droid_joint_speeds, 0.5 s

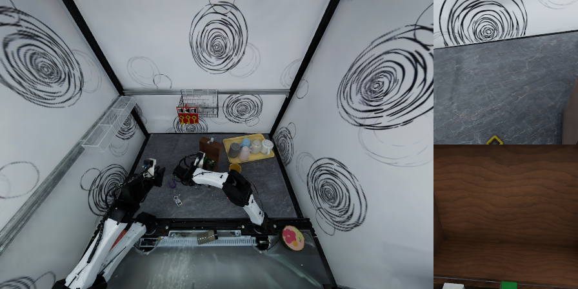R joints 62 122 95 -49 75 77, 344 10 180, 89 -38 -25, -40 -92 -2, 30. L joints -18 26 34 -26 -4 -1, 238 236 261, 92 -24 -30, -25 -97 0, 30. Camera -121 -57 892, 64 -1 -77, -1 -100 1

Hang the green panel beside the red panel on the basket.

[0.00, 0.00, 0.00, 0.01, 0.00, 0.00, 0.68, 0.00, 0.00, 0.00, 0.00, 0.00, 0.00, 0.68]
